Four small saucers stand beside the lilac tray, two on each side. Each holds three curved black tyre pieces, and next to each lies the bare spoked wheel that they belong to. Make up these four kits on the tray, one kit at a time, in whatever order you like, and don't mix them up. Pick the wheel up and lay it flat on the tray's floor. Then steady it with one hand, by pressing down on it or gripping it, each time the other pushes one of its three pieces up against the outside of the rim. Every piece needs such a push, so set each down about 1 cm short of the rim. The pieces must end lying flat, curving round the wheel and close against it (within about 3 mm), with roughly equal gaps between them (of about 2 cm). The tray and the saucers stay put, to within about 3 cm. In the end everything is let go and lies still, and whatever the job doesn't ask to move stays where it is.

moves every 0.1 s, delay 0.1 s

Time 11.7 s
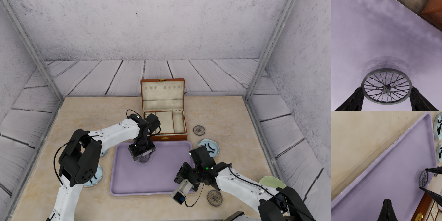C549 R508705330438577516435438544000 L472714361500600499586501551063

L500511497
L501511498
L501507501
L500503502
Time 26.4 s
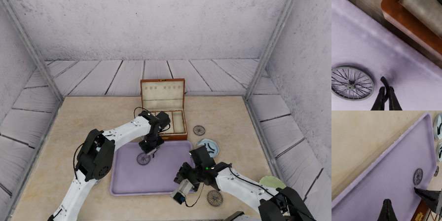C549 R508705330438577516435438544000 L482717368499600499580501560007

L500504498499500500506
L501493499500500499500
L502482500501500498500
L501479499500500499500
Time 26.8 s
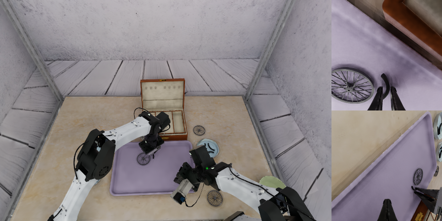C549 R508705330438577516435438544000 L482717368499600500579501561012

L500477497499500499500
L496470496499501499500
L492466494
L479465490500502498500
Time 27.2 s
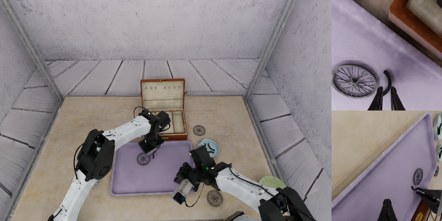C549 R508705330438577516435438544000 L481716368497600498579504561012

L468463487501503497500
L468464488502503497500
L469470492504503495512
L470478492505504495512
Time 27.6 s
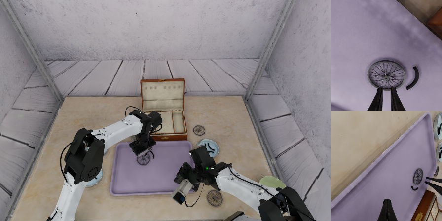C549 R508705330438577516435438544000 L471710362495600495579507561015

L466484489504504496506
L466483491504504495500
L467482493506504495500
L468482492506505495500
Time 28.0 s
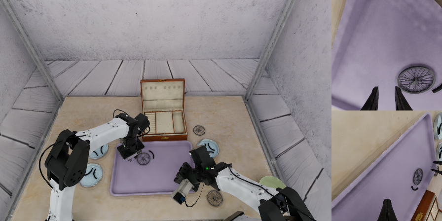C549 R508705330438577516435438544000 L458710356495600494580508560024

L467483491505505495500
L466484492505505495500
L466486491505505496500
L465487490505505496500
